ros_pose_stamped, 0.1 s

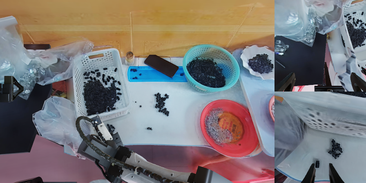R 191 23 50, 55 30 -78, 45 -89 -2, 26. L 273 272 297, 45 0 -89, -2 -100 -1, 93. Camera 40 -101 728, 46 0 -89, -1 -100 0
right_pose: {position: {x: 0.1907, y: 0.0227, z: 0.0497}, orientation: {x: -0.918, y: -0.217, z: -0.320, w: 0.088}}
right_gripper: {position: 0.0261}
left_pose: {position: {x: 0.2728, y: 0.2719, z: 0.2968}, orientation: {x: -0.973, y: 0.010, z: -0.232, w: 0.003}}
left_gripper: {position: 0.0932}

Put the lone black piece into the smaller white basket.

right_pose: {position: {x: 0.1918, y: 0.0316, z: 0.0425}, orientation: {x: -0.908, y: -0.224, z: -0.340, w: 0.095}}
right_gripper: {position: 0.0251}
